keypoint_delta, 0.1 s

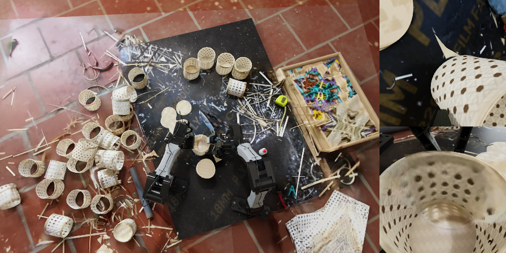R 95 1369 265, -89 46 1, 2 2 100, 83. L 1 1355 275, 37 92 15, 93 -36 -11, 0. Camera 1423, 0 96 26, 100 0 0

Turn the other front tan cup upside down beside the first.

R491499501502505505503505496 L513510494503501491503501490
